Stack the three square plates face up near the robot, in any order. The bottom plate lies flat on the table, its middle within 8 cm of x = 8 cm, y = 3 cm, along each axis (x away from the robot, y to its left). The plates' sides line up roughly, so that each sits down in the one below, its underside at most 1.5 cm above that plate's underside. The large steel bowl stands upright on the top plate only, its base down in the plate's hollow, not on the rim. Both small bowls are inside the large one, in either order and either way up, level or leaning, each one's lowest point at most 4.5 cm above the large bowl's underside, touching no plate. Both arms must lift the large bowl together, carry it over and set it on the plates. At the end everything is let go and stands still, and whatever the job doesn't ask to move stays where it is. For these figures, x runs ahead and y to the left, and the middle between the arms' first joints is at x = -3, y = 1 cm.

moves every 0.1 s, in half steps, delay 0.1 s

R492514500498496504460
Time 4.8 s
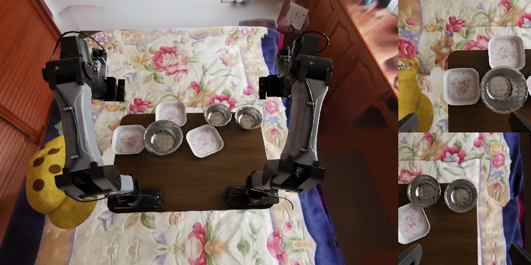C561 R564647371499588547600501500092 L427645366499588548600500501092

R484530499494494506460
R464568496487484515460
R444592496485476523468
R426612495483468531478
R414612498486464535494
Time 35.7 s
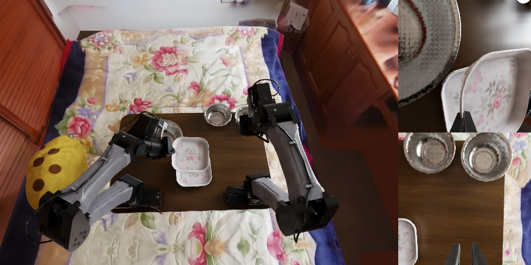C561 R547675351500593538600499503013 L478699335554581523584446496002

L501552476494480498498
L502538506500482496498
L511504523508488490498
L517484527513494487498
L519474525513496487498
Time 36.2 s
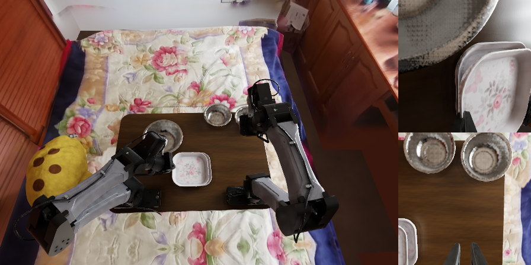C561 R547675351500593538600499503013 L476710327549585520586449506002

L517476521511498488498
L515478517511498488498
L515478517511498488498
L513482513508500490498
L508488508504500494498
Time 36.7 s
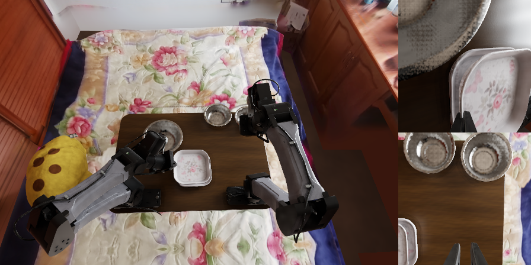C561 R547675351500593538600499503013 L478709329551583523584447506002

L506490504
L504492502
L502494502
L502494502
L502496500
L502496500
L502496500
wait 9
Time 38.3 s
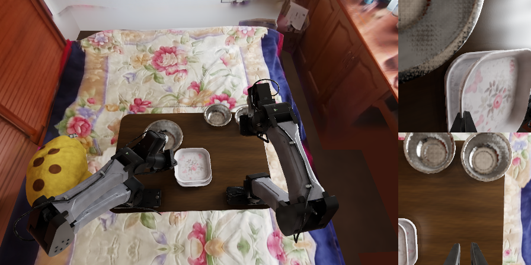C561 R547675351500593538600499503013 L478708330552582525584445505002

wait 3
L500508498
L502516496
L504532496
L504548494
L498552494
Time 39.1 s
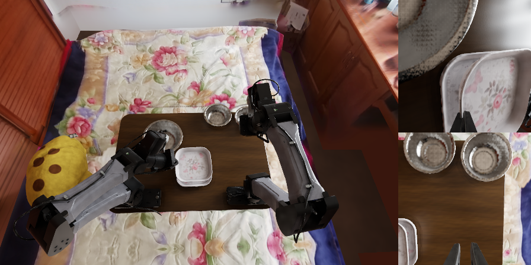C561 R547675351500593538600499503013 L480709330554580525582443504002

L494544496
L496530498
L496526498
L494526496
L492526494
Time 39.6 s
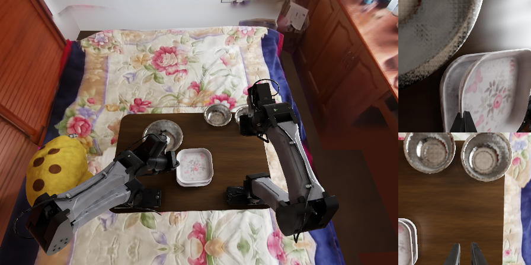C561 R547675351500593538600499503013 L480711330555579526581442504002

L490528492498500506498
L490528492496500506498
L490524492498500506498
L494514498
L498506500
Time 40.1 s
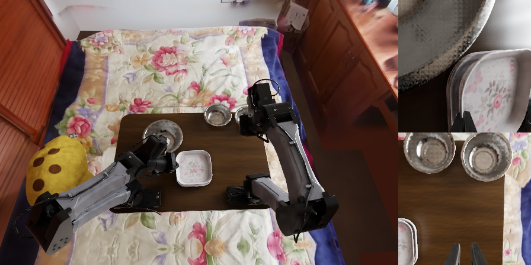C561 R547675351500593538600499503013 L479714329554581525583444504002

hold
hold
hold
hold
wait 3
R482508503496498506529 L496498498498500500514
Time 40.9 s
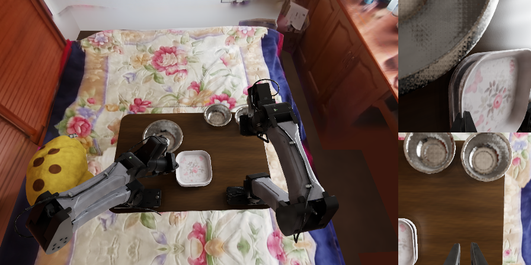C561 R547675351500593538600499503013 L479714329553581525583444504002

R464516506492498510529 L492494496498500500511
R417538516483496519515 L482476491498500500508
R379554527475498529500 L471460485
R350568535470500537500 L452440498496504504500
R338572541468504541500 L440426509492510504500
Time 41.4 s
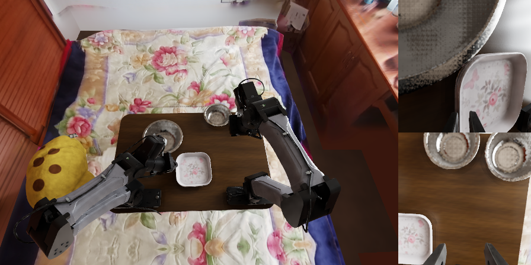C561 R531682353489596526599509509042 L476710331552580530582444506013

R332570541470504545500 L416442534484518507500
R326566540470504547500 L406468544474530509500
R326560542470504547500 L404484554472542505500
R326552544472502547500 L411480564478548499500
R356532540480502541500 L415472572486548495500
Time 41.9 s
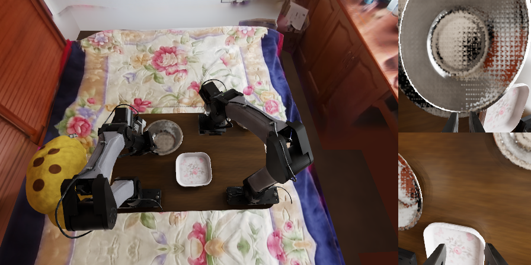C561 R504697358471596505596529506042 L454705347543588519587453518013

R387520531484502535500 L417466576488542495500
R429504519491502526500 L438472549486534493500
R457498512493502518500 L457480520484526493500
R476498505496502510500 L485486483482518493500
R482502503496500506500 L499488470482512493500
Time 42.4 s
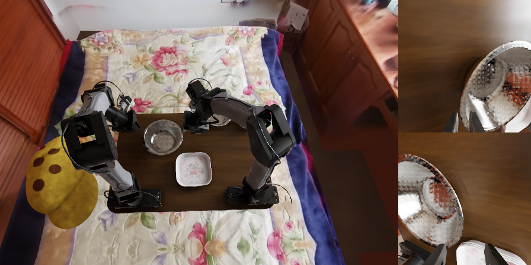C561 R489701363457590499590543503042 L438702366544589510590456504013

R486502501496500504500 L507488466484508491500
R486502501496500504500 L507488468484506491500
R490504502 L507488472486504491500
R494504500 L505488474486502491500
L505490476486502493500
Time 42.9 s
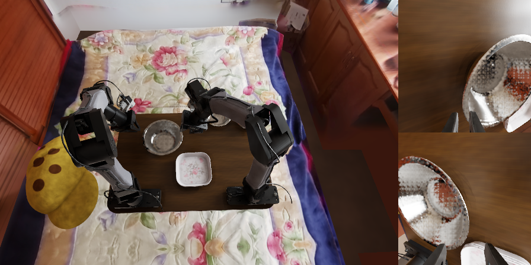C561 R487701363455589498589545502042 L437702365544590506590456501013

L507494476488500493500
L509496480490500494500
L507496486492500496500
L506498492
L504498498
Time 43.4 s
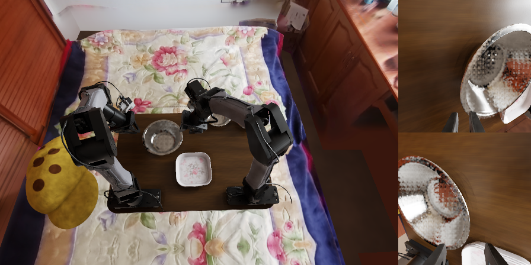C561 R487701363454589498589546502042 L437701362546589501589454503013

hold
L502498504
L502498504
L502500504
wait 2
R494512500 L508512502502500500529
R486524499 L514524501502500500529
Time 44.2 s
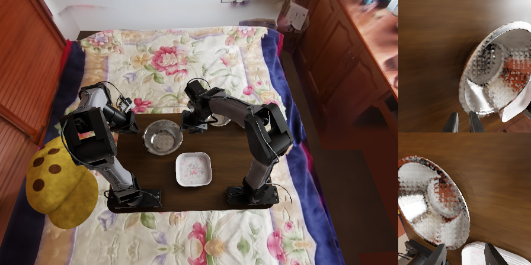C561 R486701363454589498589546502042 L438701361547588500588453503026

R476548499 L524548501502498500515
R470566497 L534570500
R478564497 L530564503
R488556495 L519550513504496502500
R500532500 L507530518508496502500
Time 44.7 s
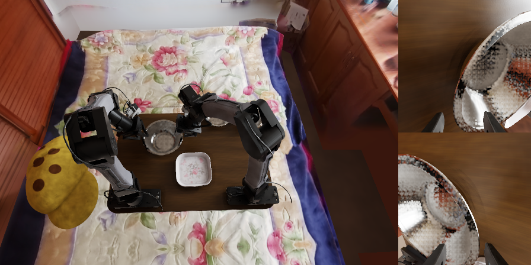C561 R480709363454589497589546503042 L443708360547588498588453503041

R506520500 L503520514506496502500
R512518497 L504516506
R514518493 L504516502
R516520491498502494500 L504514500
R514516493498502494500 L504514498
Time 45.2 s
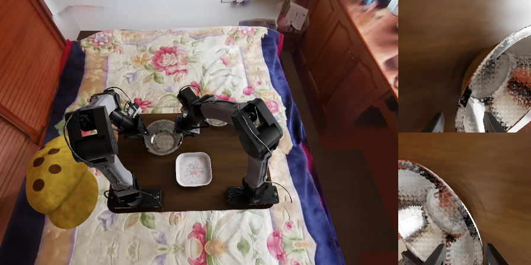C561 R480711363453588497588547502042 L443710362547588501588453503041

R510510498 L504512498
R506502502 L502506502
R504502502
hold
hold
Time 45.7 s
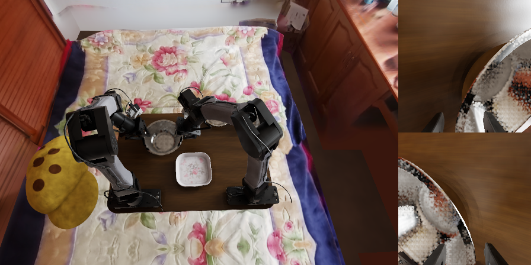C561 R480712362454589497589546502042 L443712362546589501588453503041

hold
hold
R500500500500500500468 L500500498500500500468
R500500500500500500468 L500500498500500500468
R500500500500500500483 L500500498500500500483
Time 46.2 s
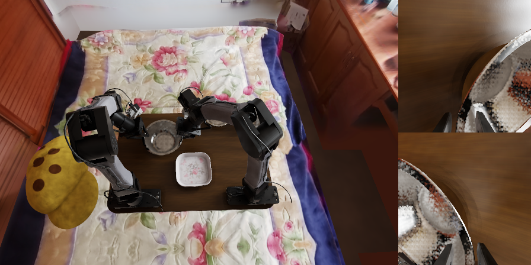C561 R481712363454589498589546502020 L443712362547589501588453503020

R500500498498500500495 L500500498500500500495
R500500498498500500495 L500500498500500500495
R500500498498500500495 L500500498500500500495
R500486498498500500505 L500488498500500500505
R500472498 L500474498
R508448490 L508450490
R515424483 L515426483
R538420460 L540420460
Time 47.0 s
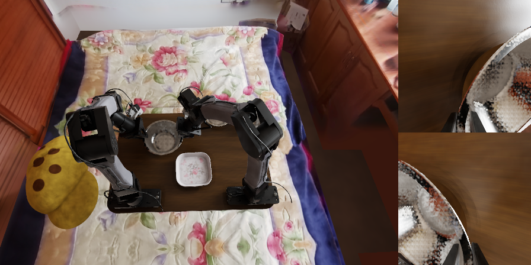C561 R481711362455590497590545501014 L444711361547588500588453503014

R557424438 L559424439
R580450415 L582448416
R591472400 L591472398494494498500
R593484396 L593484396492490498500
R590486402 L592486402494488498500
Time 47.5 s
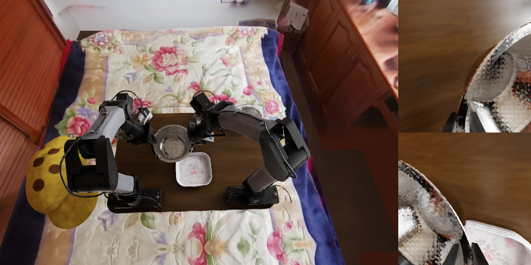C561 R497702346456590497590544500014 L460702345546589500589454498013

R586486412504496504500 L588486414496488498500
R580486419504496504500 L582488420498486498500
R559488441504496504500 L563490443496484498500
R542488458504496504500 L544490462496482498500
R519490483506496504500 L523492487498482498500
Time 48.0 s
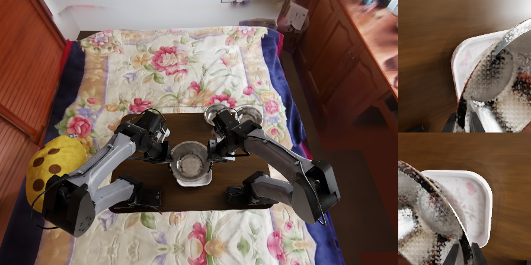C561 R513702329456590496590544500014 L476701328546589498589454497013

R506490496506498504500 L508492500500484498500
R498488506506498504500 L502492508502486498500
R496488508506498504500 L499492512504488500500
R496488506506500504500 L499492512504488500500
R496488506506500504500 L499492512504490500500
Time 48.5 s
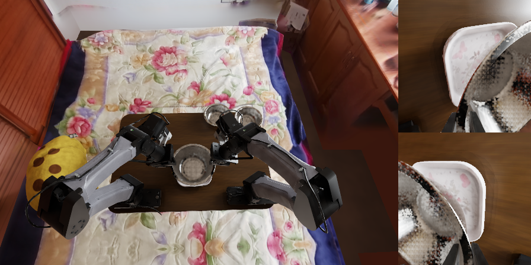C561 R514702328456590495590544501014 L477701326546589497589454500013

R496488506506500504500 L499492512504492500500
R496490506506500504500 L499494514504492500500
R496490506 L499494512504494500500
R496492504 L499496512504496500500
R496492504 L500496510
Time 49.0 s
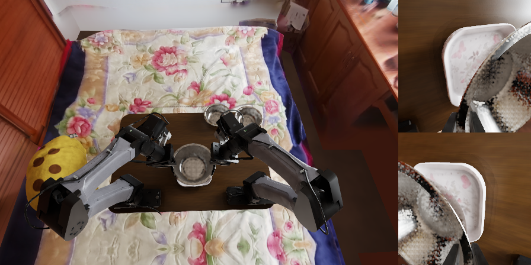C561 R514701328456590497590544502014 L477700326547588498588453502013

R496494504 L500496510
R496494502 L500496510
R496494502 L500496510
R494494502 L500498508
R496496500 L500498508
R496496500 L500498508
R496496500 L500498508
R496496498 L500498506
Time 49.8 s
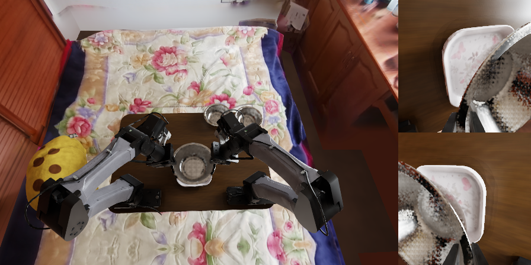C561 R514701329455590499589545503014 L477700326547588499588453503013

R496496496 L500498506
R496498496 L502498504
R498498496 L502500504
R498498496
R498498496
R498508496 L502510504
R498518498 L502520506
R500538498 L504538506
R500556498 L504556506
R500558496 L504556506
R498548494494498502500 L504546504
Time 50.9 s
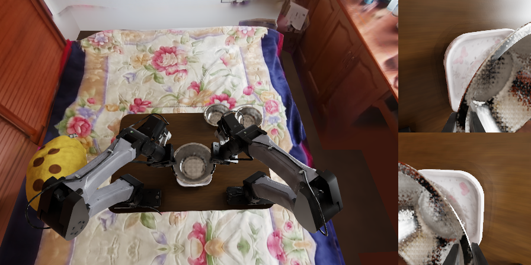C561 R514704330455589500589545502014 L477703327547588500588453503013

R498532494496496502500 L502530502
R498524492496496502500 L502522500
R496520490496496502500 L500520498
R496518490496496502500 L498518496
R496520490494496502500 L498518496
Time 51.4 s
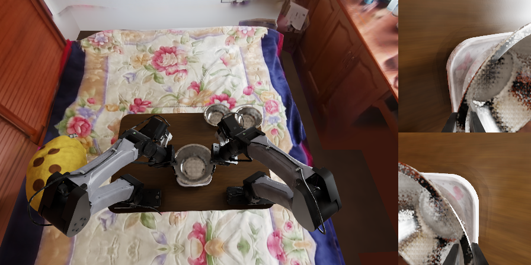C561 R515707331455589501589545502014 L477706328547588500588453503013

R496518490494496502500 L498518496
R496518490494496502500 L498518496
R499518488494496502500 L500518494
R499518488494496502500 L500518494
R499524486494496502500 L500524492
R499528484494496502500 L500528490
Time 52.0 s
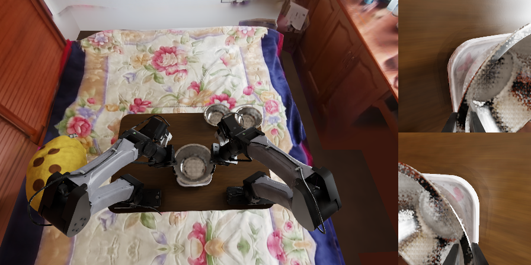C561 R514707331455589501589545502014 L477707328547588501588453503013

R499524482494498502500 L500526490
R501522482494498500500 L502522490
R501516484494498500500 L502516490
R501512484494498500500 L502512490
R501512484494498500500 L502512492
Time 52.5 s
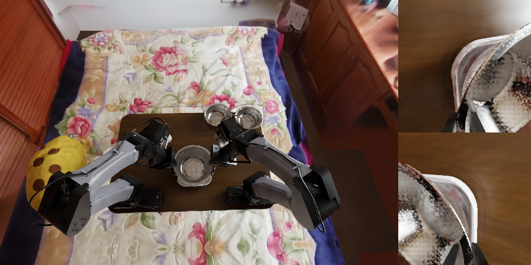C561 R514710331454589501589546502014 L477709328547588501588453503013

R501512484494498500500 L500512492
R501512484494498500500 L500512492
R501512484494498500500 L502512492
R501512482494498500500 L502512490
R501512482494498500500 L502512490
R501508488494498500528 L500508494498500500528
R500502492494498500528 L500502496498500500528
R510496496496498496517 L497494488496506500516
R520492501498500490500 L493488478494510500500
R530468503501500488500 L485464475494512500500
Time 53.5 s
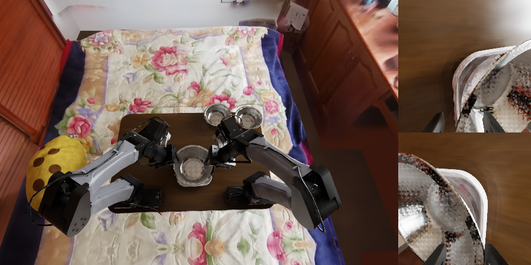C561 R512708330449586498586551502042 L477709332546589507588454507040

R540448502501500486500 L479442469492514500500
R554438508503498486500 L467420469494516504500
R564436511503496486500 L460410464496518510500
R589464530501496484500 L433416473501518524500
R606490543499494484500 L409424482508516538500
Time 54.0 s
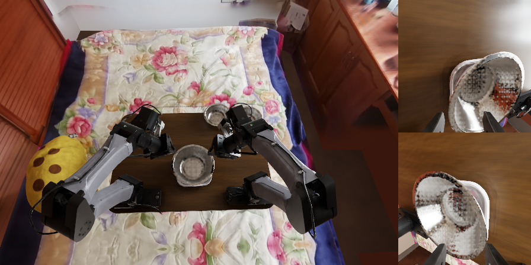C561 R516695336447585504585553500042 L473694337545588514588454508040

R621518559499492484500 L382436495514512551500
R623530568499486486500 L372442504517512559500
R621530573504482490500 L374450506517514561500
R619524579508480492500 L381454509517516563500
R619524581510480492500 L410470500508518550500
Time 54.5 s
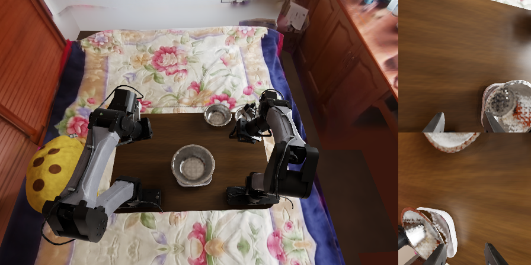C561 R542697357449586509586551494042 L448677349512592538598482512040

R616526583508482492500 L434480493502520540500
R616528585508486492500 L469496481493522526500
R616528587506488492500 L491504476489522516500
R612528583504490494500 L503506474488522509500
R607528577502490494500 L507506474488520505500
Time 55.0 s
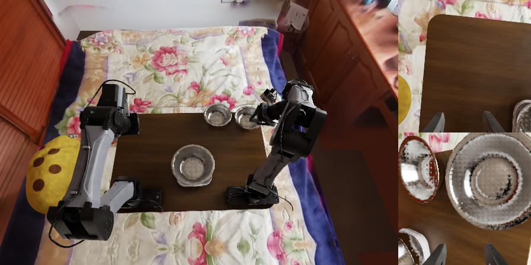C561 R563701378449585516586551499042 L439674351498590543599497512040

R580526548498492496500 L509506474488520503500
R555524520492492498500 L511506472488520503500
R525520489488492499500 L511508474490516502500
R509516476484492499500 L511508478490512500500
R502516466482492501500 L509506484494510500500
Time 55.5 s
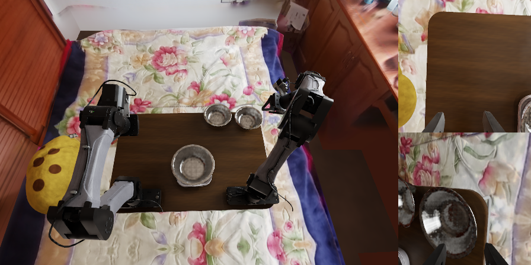C561 R576703392451584522587550503042 L438674350497592540600500507040

R502516466482494501500 L508502490496506498500
R501518468482494499500 L506500494
R502518466482494499500 L506498498
R501516470482496499500 L506498500
R505512474486498497500 L504498502
